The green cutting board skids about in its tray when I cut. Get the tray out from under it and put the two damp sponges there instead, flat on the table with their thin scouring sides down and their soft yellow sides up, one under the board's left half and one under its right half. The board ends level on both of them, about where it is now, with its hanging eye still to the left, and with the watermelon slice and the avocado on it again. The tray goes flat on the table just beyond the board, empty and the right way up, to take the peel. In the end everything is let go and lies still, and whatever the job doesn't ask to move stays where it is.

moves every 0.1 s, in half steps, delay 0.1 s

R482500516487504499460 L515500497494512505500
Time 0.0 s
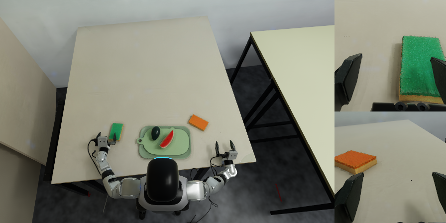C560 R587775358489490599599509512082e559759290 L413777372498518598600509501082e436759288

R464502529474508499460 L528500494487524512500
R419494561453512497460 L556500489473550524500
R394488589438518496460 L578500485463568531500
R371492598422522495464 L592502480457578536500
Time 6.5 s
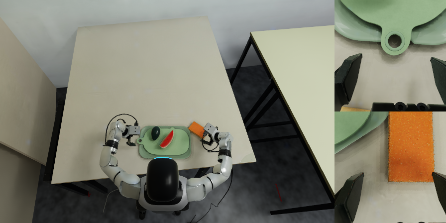C560 R560777368450576542559495580081e569738306 L457776360547589501500502400082e431736315

R505492504
R504498499
hold
hold
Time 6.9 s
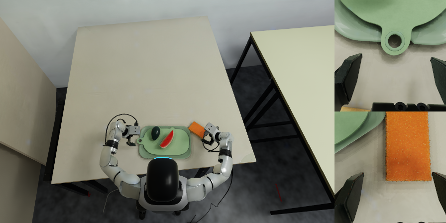C560 R560776368450575543560494580081e569738305 L457776360547589501500502400082e431736315

hold
hold
R497502510498508501500 L503508500
R497506520500518500500 L503516500
R491518536500526500500 L504532502
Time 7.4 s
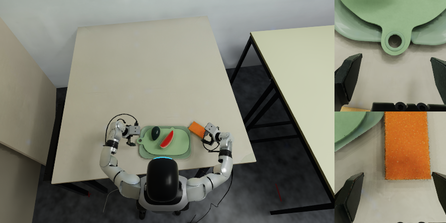C560 R561777369453576545564494577081e568738306 L457776361547588502500502400082e432736315

R484528546501526502500 L504546499
R479540540498518501500 L504554499e508506504
R486548528498510497500 L503552498e506504505
R492544516498504497500 L506538495
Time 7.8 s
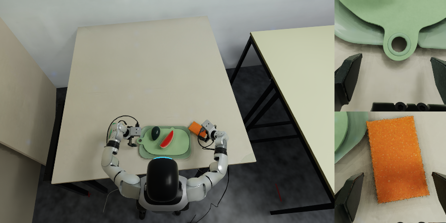C560 R557783376457574551573495569081e564741310 L458783361546589502500502400082e433738316

R493534510 L509526496
R498520504 L509514496
R497510502 L509510496
R497502502500498497467 L509508496
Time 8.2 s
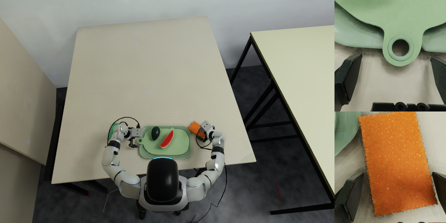C560 R557787377458575551574495568081e562742312 L459785361546589503500503400082e433738316

R495502504500498497467 L511508495
R494498502500498497480 L511508495
R496496501500496497489 L511506495e498490504
R499474498499498498489 L513508493e499490506
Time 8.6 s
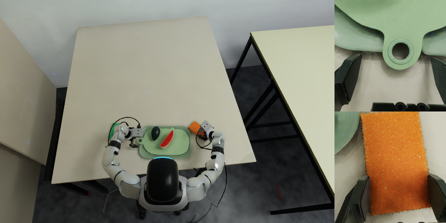C560 R556786377458574552573495568061e562741311 L460786362546589503500503400082e433737316

R505456494499498498489 L513506493
R507432490501502502490 L521506495
R505424489505504506490 L526504498
R503428490511510512490 L544502500498504497500
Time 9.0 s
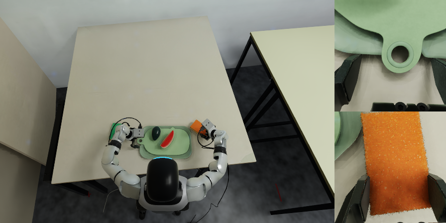C560 R560777375460575553574493567060e566740308 L462786361546589502501502400082e434737317

R503438490516514515490 L556502502498508497500
R504446492520518518490 L570502504499512496500
R505442496523518518490 L575504508498514497500
R506440498526518518490 L582506507499518498500
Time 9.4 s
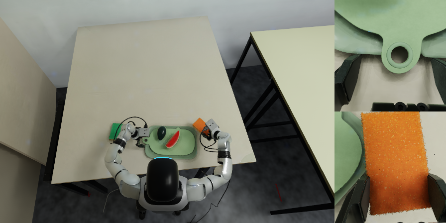C560 R561769373460567562581494559060e570740301 L473786362549587499495502400082e439737321

R510440497526520518490 L583506509499518498500
R512440496526520518490 L583508502499516498500
R512440496526520518490 L585506498499514498500
R514440495525520517490 L583506489499510498500
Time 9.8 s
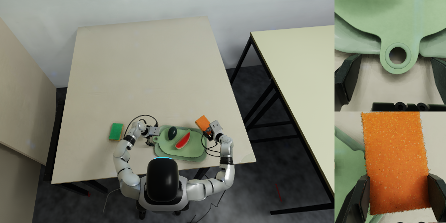C560 R563762372462554575588495548060e572742295 L489786363552585494486501401082e448738325

R513440493525522517490 L585506485
R513442493526520518490 L586506480499502498500
R511444492526520518490 L591502479
R514444492525520517490 L588502476500500497500
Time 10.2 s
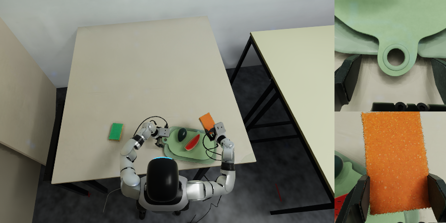C560 R565753371468540586593498536060e571745290 L503786361553584492485500401082e456740327

R515446489523520518490 L587502474500496497500
R516448488522520516490 L587502470500492497500
R516450488522520516490 L586502465500488497500
R513450488522520516490 L585500463500486497500
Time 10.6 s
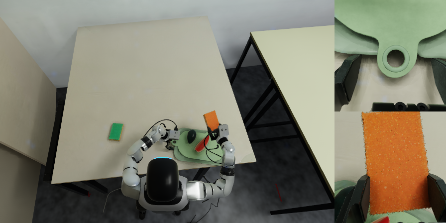C560 R567745370476525594597503524060e570749288 L518786357555583496490501401082e464742327

R513454488522520516490 L583500462499484496500
R496462488518510519490 L575500468499488496500
R482468488515500521490 L566500475499490496500
R453478490512484523490 L552500483500494497500
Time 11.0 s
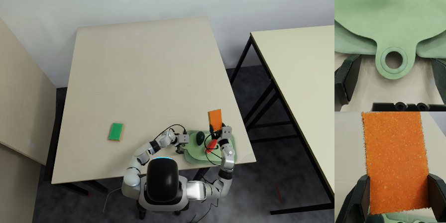C560 R568738368482511598598511517060e567753287 L531786351557582500498501400082e471743325

R433486492510474525490 L545500487500496497500
R419488494510466527490 L529498492
R414490493510464527490 L519496492
R412490494510464527490 L488476494
